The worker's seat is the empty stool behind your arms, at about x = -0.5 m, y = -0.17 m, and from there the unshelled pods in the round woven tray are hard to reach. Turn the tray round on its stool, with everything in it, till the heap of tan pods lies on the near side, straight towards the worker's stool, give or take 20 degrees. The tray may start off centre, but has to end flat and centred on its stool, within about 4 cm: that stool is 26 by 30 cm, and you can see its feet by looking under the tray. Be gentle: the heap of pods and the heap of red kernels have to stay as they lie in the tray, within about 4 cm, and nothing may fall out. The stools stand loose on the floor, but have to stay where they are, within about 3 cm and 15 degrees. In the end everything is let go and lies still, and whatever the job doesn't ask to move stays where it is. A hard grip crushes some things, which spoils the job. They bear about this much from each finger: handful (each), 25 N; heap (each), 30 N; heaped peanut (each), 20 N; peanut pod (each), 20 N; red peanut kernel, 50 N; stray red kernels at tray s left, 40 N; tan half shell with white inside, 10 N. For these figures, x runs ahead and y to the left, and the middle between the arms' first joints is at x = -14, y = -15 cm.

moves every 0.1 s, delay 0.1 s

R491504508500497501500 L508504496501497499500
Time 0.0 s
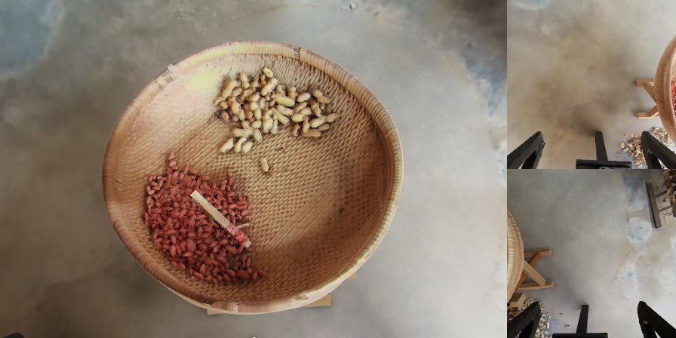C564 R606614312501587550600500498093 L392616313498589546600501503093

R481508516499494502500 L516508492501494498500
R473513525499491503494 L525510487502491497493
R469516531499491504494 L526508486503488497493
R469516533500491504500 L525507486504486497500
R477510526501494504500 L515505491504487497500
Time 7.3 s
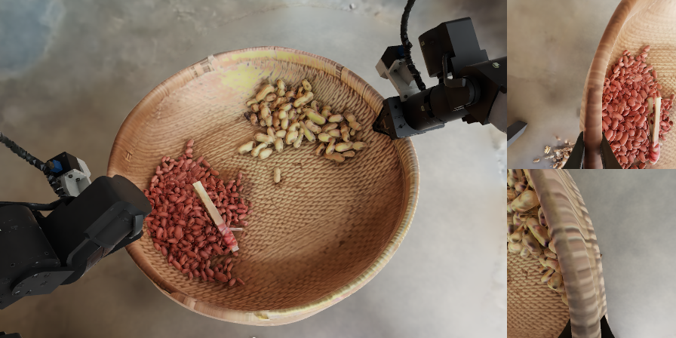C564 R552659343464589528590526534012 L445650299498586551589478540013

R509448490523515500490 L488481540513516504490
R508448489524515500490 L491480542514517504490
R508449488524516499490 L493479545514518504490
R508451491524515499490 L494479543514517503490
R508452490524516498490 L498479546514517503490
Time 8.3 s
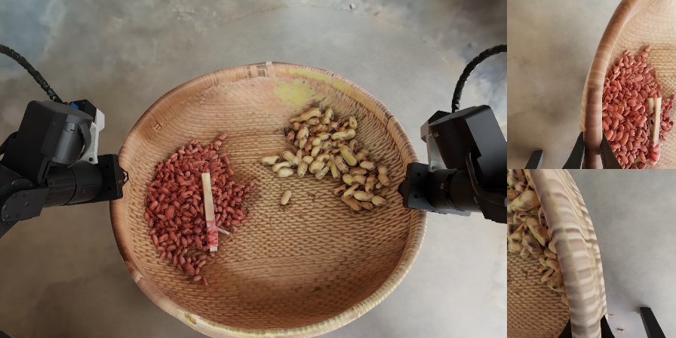C564 R558657310482591538597523490012 L443652318523587544597476498013

R505457492526516494490 L510471549517518501490
R504459491525517493490 L513471549516518500490
R505460495525515493490 L512471546516516500490
R504462493525516492490 L516471546516517500490
R503465490524517491490 L518471547516518500490
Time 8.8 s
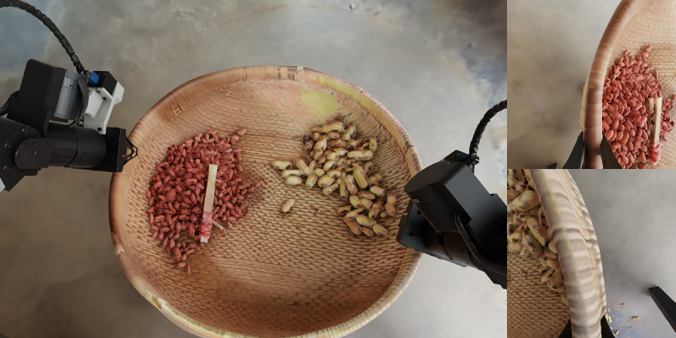C564 R557655296493591541592522469013 L446652329533586538594475476013

R504466494524515491490 L517471543516516499490
R504468494524515490490 L520471543516516499490
R502468493524516489490 L522471543515517498490
R503468498524514489490 L520470541515515498490
R506473504524512488490 L519475536516512498490
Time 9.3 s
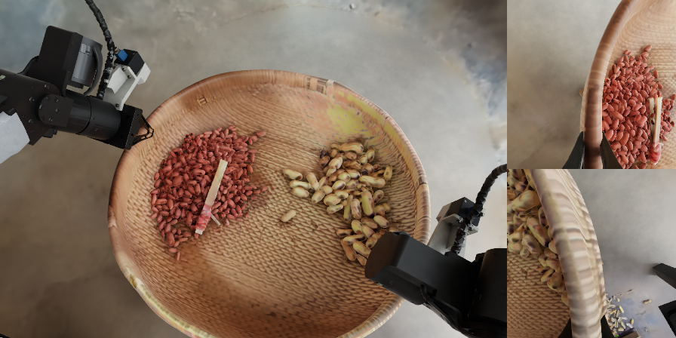C564 R552656281503591542583521448013 L451652339541586530586475455013

R508479508523509488490 L518479531515510497490
R511483514522505488490 L513484526514506497490
R514486521522502488490 L510487523514504497490
R515486520519500488490 L506492516511501498490
R514488516516499489490 L504498511509501498490
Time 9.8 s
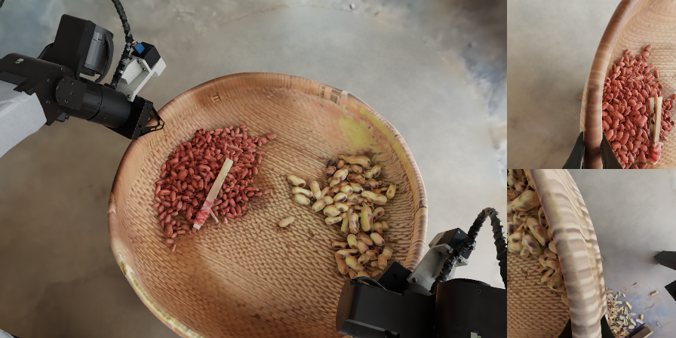C564 R548658275509590543577522440013 L454655343545586526580475446013

R513489514515499489514 L503501509507501499509
R512490512513499490500 L502504506506500500500
R512488512512499491540 L501503506505500500540
R510488510509500494534 L499504507504499500540
R513486513507497496528 L496499500502497498535
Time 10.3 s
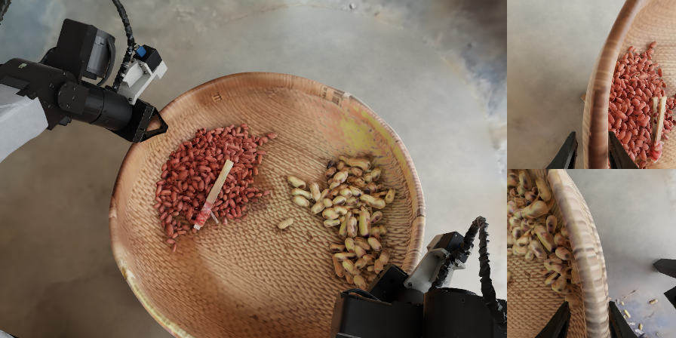C564 R548658275513587548579521442047 L454656343543586528580478445041

R516484517505494497511 L493496493501494498514
R522483528504487498505 L487493480501488498507
R527485538503481499500 L483485472502483497500
R523491531503481498500 L487480479504485496500
R517494531502477497500 L491480480505484495500
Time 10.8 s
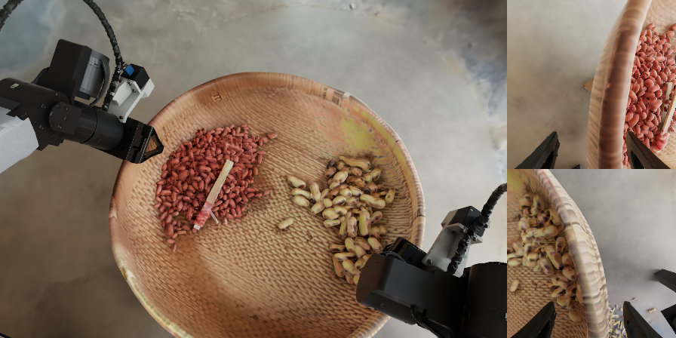C564 R555654283507587549583523448066 L448658334535589528588480456065

R512497534500473497500 L491487476503482496500
R509498531501478498500 L493494477501484497500
R506496533501475498500 L493491475502482496500
R502496535501471499500 L493490473502480496500
R504496532501477500500 L494493476501483496500
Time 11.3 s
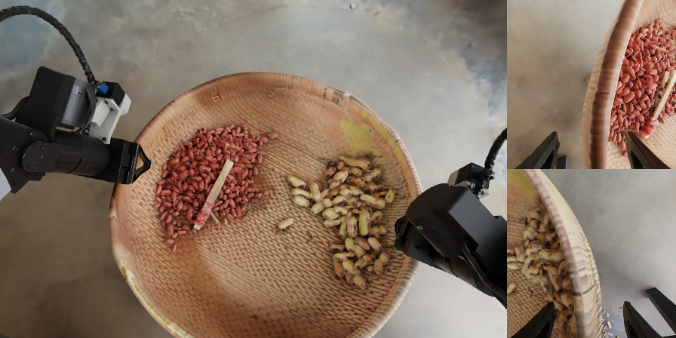C564 R560654295496589546593521468066 L444656323528590534595481475065

R500495535501475500500 L496492474501482496500
R495492539502472501500 L496495470500479497500
R495489536503478501500 L497498472499483497500
R495488540504477501500 L498497470499481497500
R493488541504475502500 L498498468499478496500
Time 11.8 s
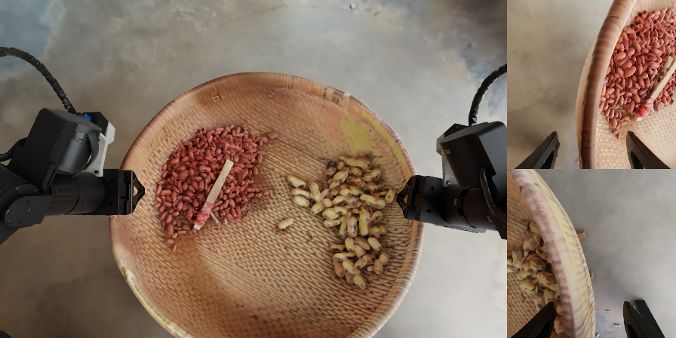C564 R563657306487592538597520487066 L443654311520590537598481492065

R495489537504479502500 L499500472499481497500
R495490537504480501500 L499500471499480496500
R492490533503479500500 L500500475499479497500
R492490534502480500500 L501502473499480497500
R498493522502486500500 L499502482499484497500
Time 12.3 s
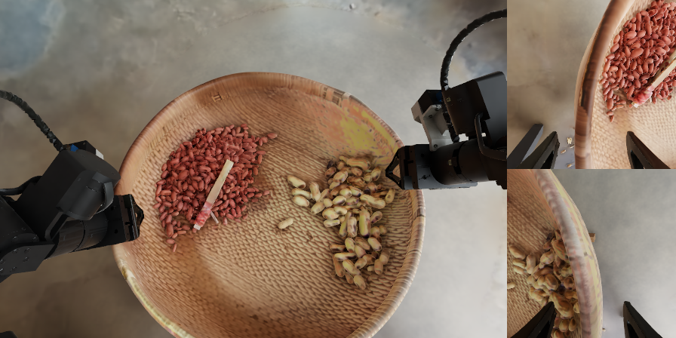C564 R559655321474591531596522515066 L445653298512591539597481514065

R499496515501489499500 L498502486500485497500
R498495512501490499500 L499501488500487497500
R498494516501491499500 L502501486500489497500
R499496514500493499500 L501501488500490497500
R501496511500494499500 L501500491500491497500
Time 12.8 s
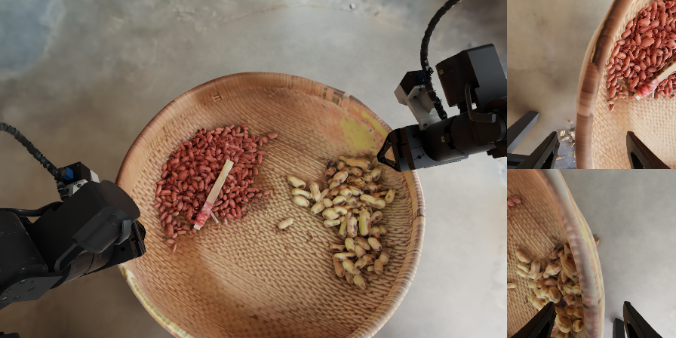C564 R557655328470592526593523529066 L446654291506592539594482527065

R501496510500495499500 L501500492500492496500
R502496510500495499500 L502500493500492496500
R502496510500495499500 L503499493501493496500
R502497508500496499500 L503499494501494497500
R502496505 L502499497501495497500
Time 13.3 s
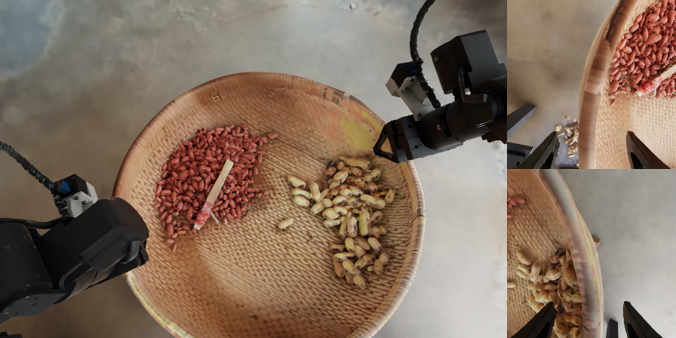C564 R555655331468592523591523536066 L447654288504592539592481535065

R503496503 L501499500501497497500
R504496503 L502499501501498497500
R504496503 L502499501
R504496503 L502499501
R503497503 L502499501
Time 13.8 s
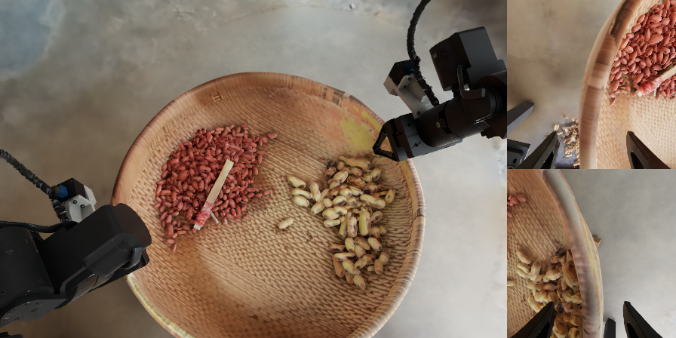C564 R555655332468592522590522538066 L446654287504592539591481538065

R502498502
hold
hold
hold
hold
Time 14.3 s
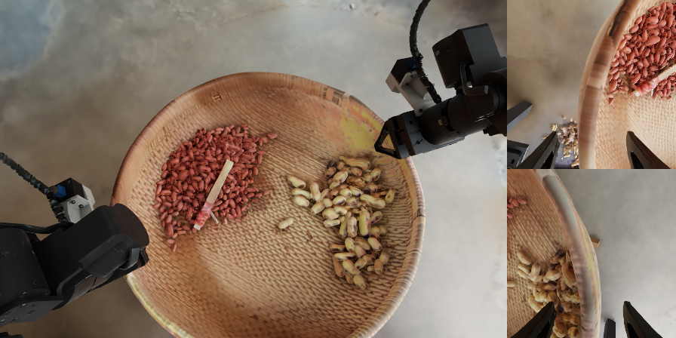C564 R556654332468592523590522537066 L447653287505592540590479538065

hold
hold
hold
R496501509500495499500 L505502489498495500500
R490503517499489499500 L510503478498490500500
R486504523498485499500 L514504470497486500500
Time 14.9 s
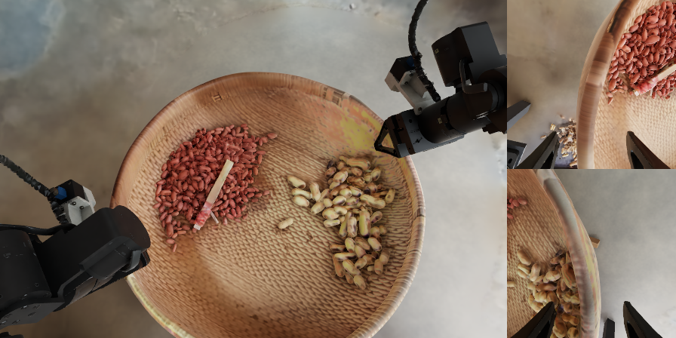C564 R555654334468592522590522539066 L448654286506592540589478539065

R483506521497482499500 L512502470497481500500
R482506517496481499500 L511499473498478499500
R481505516495480500500 L510498473499477498500
R487506506495485500470 L504500482500482500470
R491507495496490501470 L499501492500487501470
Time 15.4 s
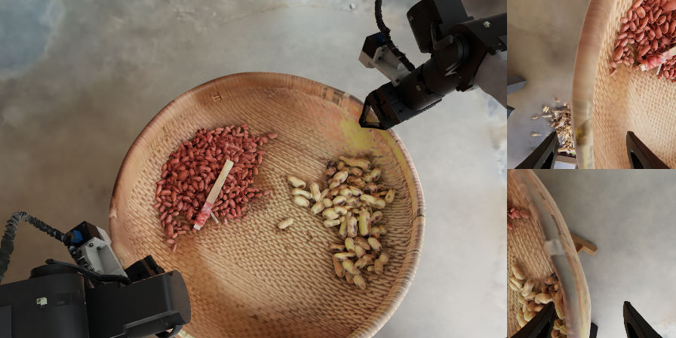C564 R550656348467593516581520555059 L456656273501593536582478553059

R495507486495494501460 L495500500501491501460
R497506489497497500463 L496500502501495502463
R499506492498498499475 L496499502501497502475
R502506495499500498486 L498498503502499502486
R503504496499500498486 L498498504502500502486
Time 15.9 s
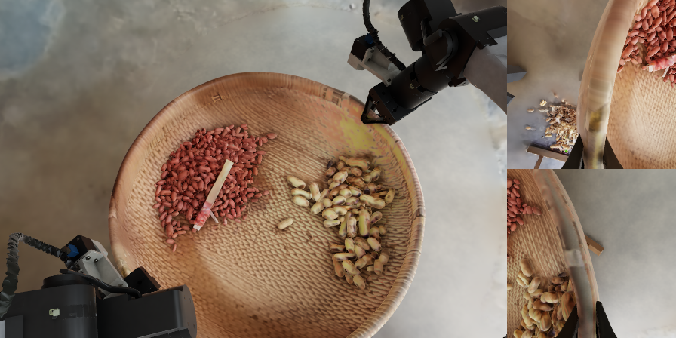C564 R547656346463592510577524560015 L456657271499594535576478561014

R503503496500500498486 L498497505503500502486
R503488499504500499490 L496488511506501503490
R503473502507501499490 L494479516510501504490
R507467497507505499490 L491473523510505504490
R511462492507508499490 L488467529510509504490
R516461481508514500490 L483466540511516503490
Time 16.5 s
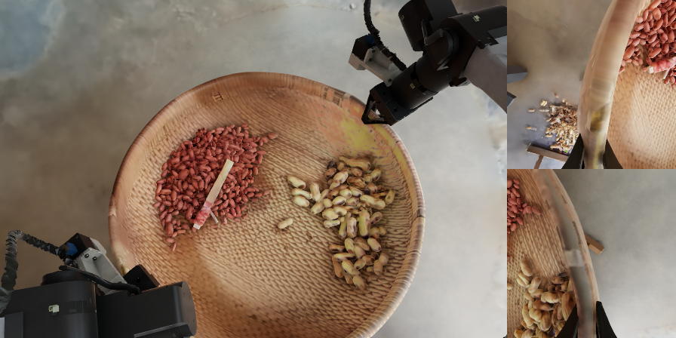C564 R547656346463593510578525558015 L455656272498594535577479561014

R522461471509519500490 L478467548511521503490
R520462472510518499490 L481470543512520503490
R519464474511518499490 L485475547513520502490
R519471473511519499490 L486480552513521502490
R515477478510516499490 L488483547512518502490
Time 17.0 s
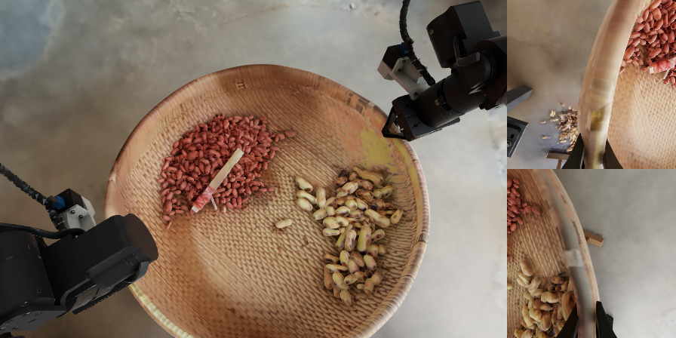C564 R554652335466593516588526540015 L448651283505594533588480543014

R515476475510517498490 L492483549512519501490
R514475473511518498490 L493481553513520501490
R512477478511516498490 L494481549513518501490
R512477476512517498490 L499480553514519501490
R511477474512519498490 L501477558514520501490
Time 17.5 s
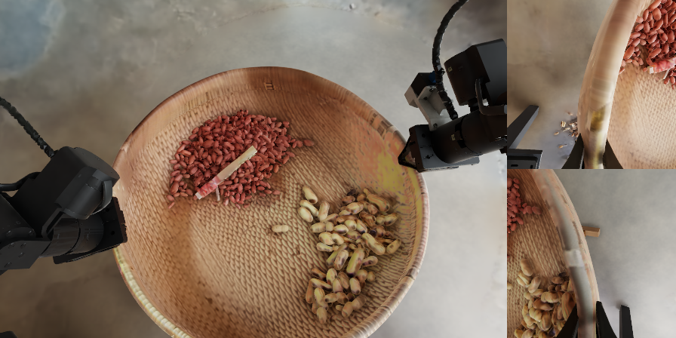C564 R559652322471593522595525518015 L444652296514595529595479523014

R509478479512517498490 L501475554514518501490
R507476478513518497490 L505474557515520500490
R505477477514519497490 L507473561515520499490
R505480481513517497490 L507473556515518499490
R504480480514518496490 L512473558515519498490
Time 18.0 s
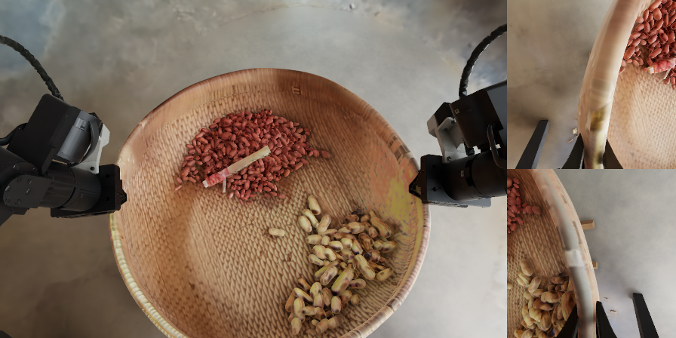C564 R561652310477594526597524498015 L443653307520595525598479503014

R502481479514518496490 L515473559515520498490
R502483484514516496490 L514472555515517498490
R501484482513518496490 L519472555515519497490
R498485479513518496490 L520472556514519497490
R499486484513516496490 L519471551514517497490
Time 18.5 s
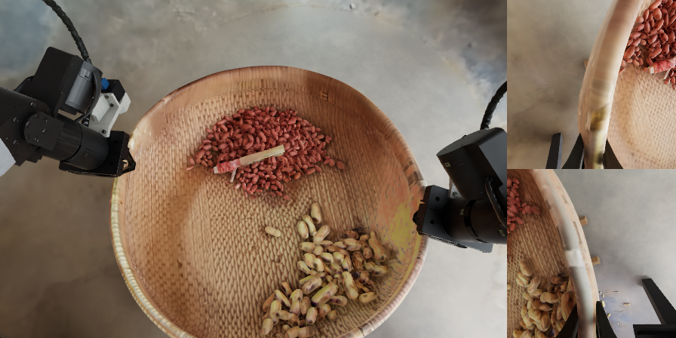C564 R560651296486594531594522474015 L445652323526595519595478478014

R498487483513517496490 L524472551514518496490
R495488480512518496490 L526472551513519496490
R495489485512516496490 L523471546513516496490
R494491485512517496490 L528473545512517495490
R491492483511518495490 L530474545511518495490
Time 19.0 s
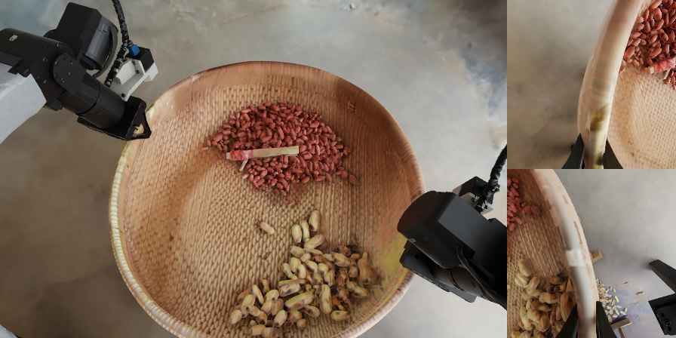C564 R555650284495594535585522453015 L450652338530594514587479455014

R493491488511515495490 L527473540511515495490
R496494493511512495490 L525479533510512494490
R498498495511509495490 L523483525509510494490
R502501499510506495490 L519486519509507494490
R507504504510503495490 L516491515509504494490
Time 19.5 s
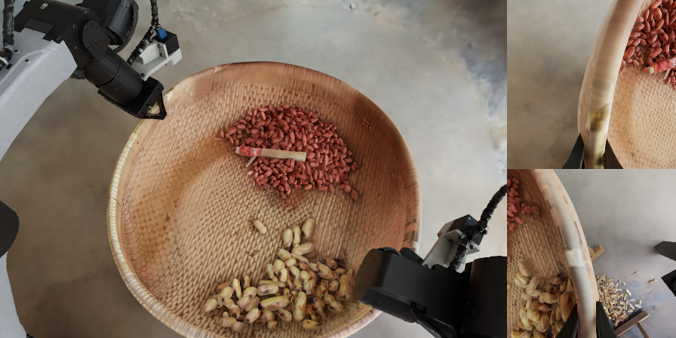C564 R548654275502594535575522438015 L455654348532595508577479440014

R508503504508501495490 L512493509507501495490
R507503501506501495490 L510496506505501495490
R505503500505501496508 L509499504504501496509
R505504498503500496500 L508501502503501496500
R506502497502500497540 L508500501502501497540
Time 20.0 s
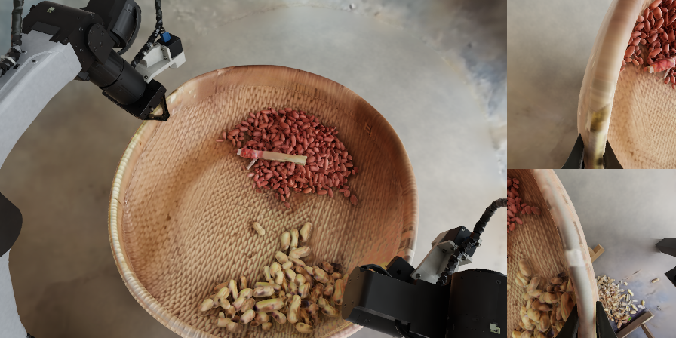C564 R547656274503593537574522436015 L455657348533594507576479438014

R506500497502501498540 L508497502502501497540
R506493496501501498534 L505490500501501497534
R507486495501501498513 L502484498500501497514
R510468494501501498506 L498466497500501497507
R513456493 L494449497501501497500
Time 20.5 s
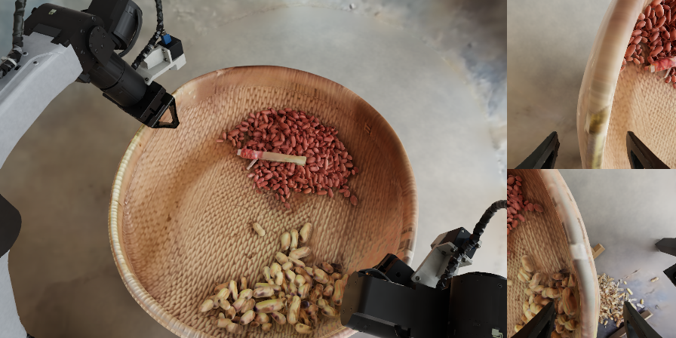C564 R546653273503593537574523437066 L456656348532594508575479438065

R517451493500502497500 L492444496500501497500
R521454492500502495500 L489453493497502498500
R522474493499502493500 L491481490493502500500
R520491493499502492500 L495502487490503501500
R518502495499502492500 L499512485489503501500
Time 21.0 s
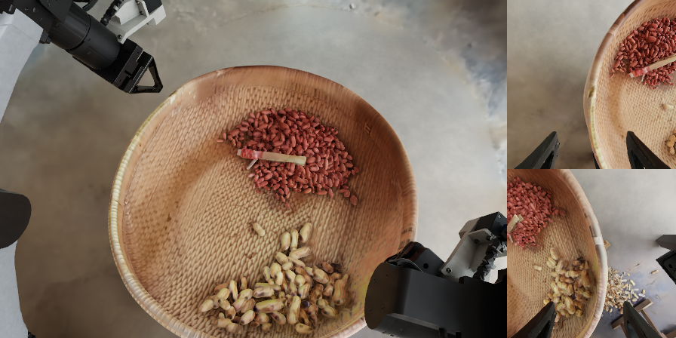C564 R546635272499593538573526437066 L453634350535592516576483437066

R513503496500501494500 L501510491492503499500
R510502497500501495500 L502505494495502498500
R509502498501501496500 L503503495496502498500
R508501499501501497500 L503503496497502498500
R506501500 L502503496497502498500
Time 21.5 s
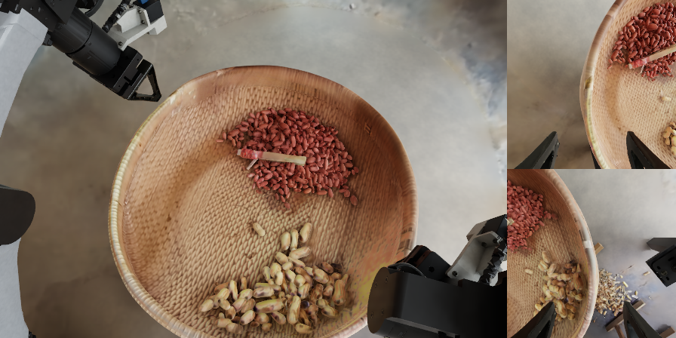C564 R549635270504593536574522436066 L452636348534593511575480437066

R504501501 L501502496497501499500
R503501501 L500502496
R502500502 L499502496
L498501495
L498500495
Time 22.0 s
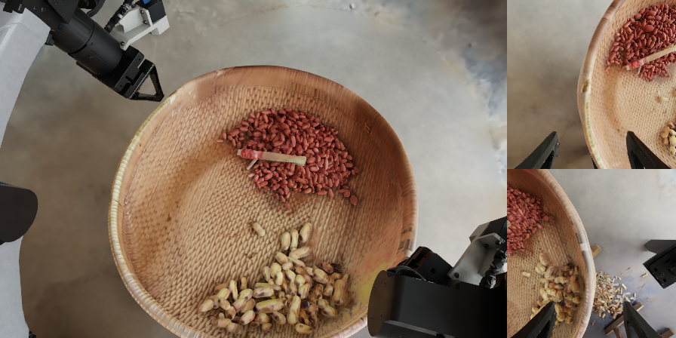C564 R550636270506593537574521436066 L453637348536593509574478436066

L498500495
L498501495
L498500495
L498501495
L498500495
L498500495
L498500495
L498500495
L498501495
L498501495
L498501495
L498500495
L498501495
L498501495
L498501495
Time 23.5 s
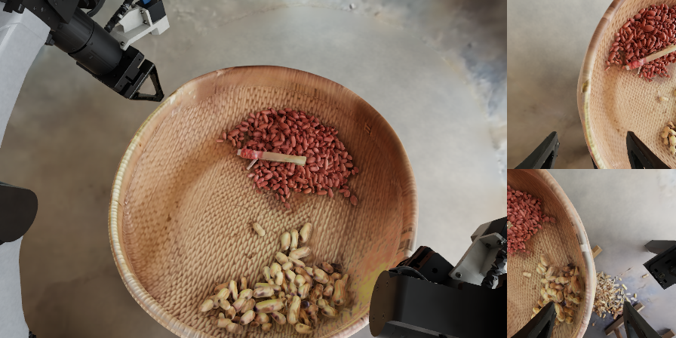C564 R550636271505593537574521436066 L453637348536593509574478436066

L498499496
L498498496
L498498496
L498498496
L498498496
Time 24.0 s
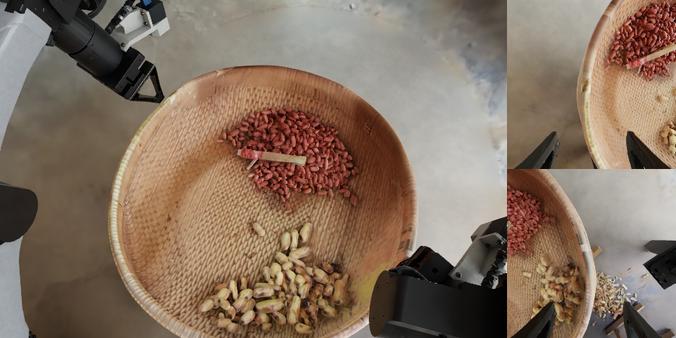C564 R550636271505593537574521436066 L453637348536593509574477437066

L498498496
L498498496
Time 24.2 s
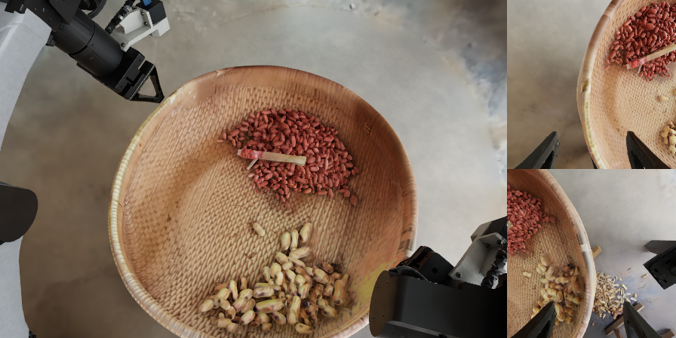C564 R550636271505593537574521436066 L453637348536593509574477437066

done
